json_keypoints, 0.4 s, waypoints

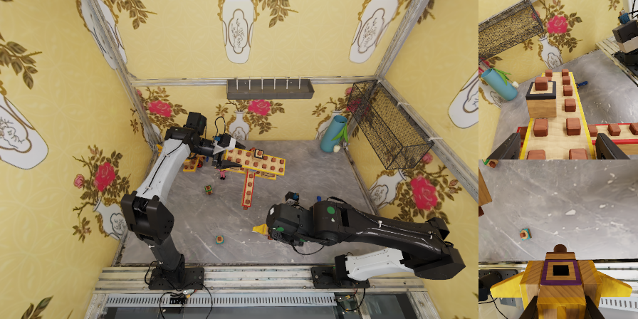R 96 -49 239, 30 32 -90, -15 -91 -38, 30. L 316 63 362, -7 -95 -30, -91 19 -38, 62. Camera -141 58 882, 65 1 -76, 0 -100 -2
{"right": {"points": [59.9, -87.7, 346.9, 100.1, -26.3, 248.7, 92.4, -72.5, 229.7]}, "left": {"points": [324.7, 177.0, 397.8, 278.9, 70.6, 346.2, 353.3, 55.3, 377.0]}}

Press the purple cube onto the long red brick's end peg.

{"right": {"points": [39.3, -44.3, 358.5, 81.0, 9.2, 259.1, 80.2, -9.0, 251.0]}, "left": {"points": [324.6, 177.1, 397.8, 297.3, 66.9, 353.8, 334.8, 59.1, 369.4]}}
